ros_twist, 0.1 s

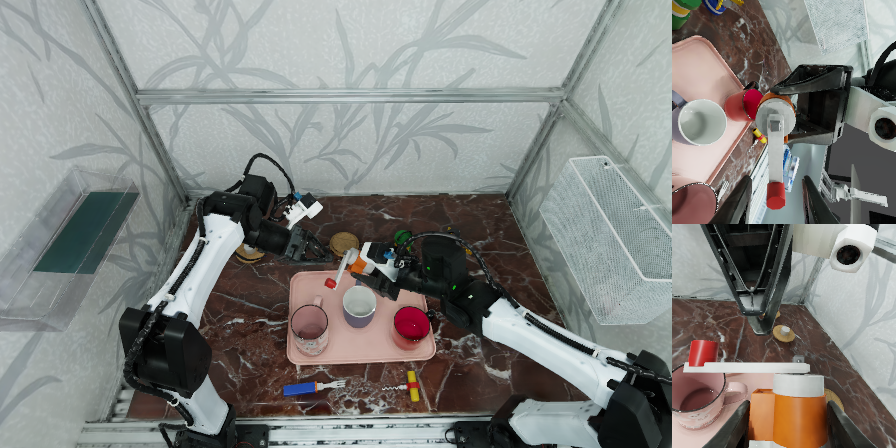R 292 -2 265, 48 82 -30, 87 -39 31, 50. L 288 80 294, -12 -88 -46, -45 -37 81, 37. Camera -116 57 889, 64 -1 -77, -1 -100 0

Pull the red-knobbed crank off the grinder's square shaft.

right_twist: {linear: {x: 0.000, y: 0.000, z: 0.000}, angular: {x: 0.00, y: 0.00, z: 0.00}}
right_gripper: {position: 0.009}
left_twist: {linear: {x: -0.009, y: -0.042, z: -0.016}, angular: {x: 0.00, y: 0.00, z: 0.00}}
left_gripper: {position: 0.036}
